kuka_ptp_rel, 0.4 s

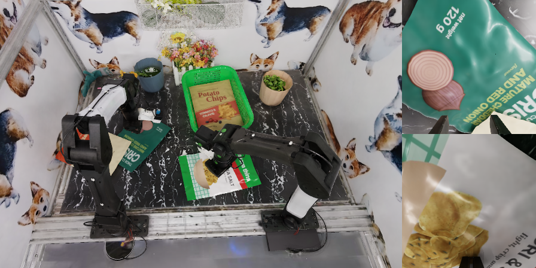R joints 51 98 68 -59 -1 13, 181 -59 68, 0 2 -100, 65 -76 -2, 6. L joints -6 113 91 -66 0 80, 374 265 85, 1 0 -100, -100 -7 -1, 40. Camera -133 23 868, 51 -2 -86, -4 -100 0

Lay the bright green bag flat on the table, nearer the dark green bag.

R: PTP_REL {A1 3.84, A2 10.12, A3 8.20, A4 1.85, A5 0.37, A6 5.97}
R: GRIP(0.6)
